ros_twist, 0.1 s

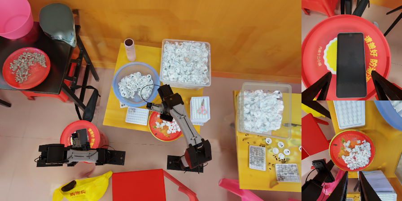R 245 -91 150, -3 5 -100, 98 -19 -3, 26. L 62 430 -120, 50 13 -86, 28 -96 1, 91. Camera -16 -22 1238, 30 2 -96, 9 -100 1

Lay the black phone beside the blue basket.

right_twist: {linear: {x: -0.003, y: 0.001, z: -0.002}, angular: {x: 0.00, y: 0.00, z: 0.00}}
right_gripper: {position: 0.026}
left_twist: {linear: {x: 0.002, y: 0.003, z: 0.000}, angular: {x: 0.00, y: 0.00, z: 0.00}}
left_gripper: {position: 0.092}
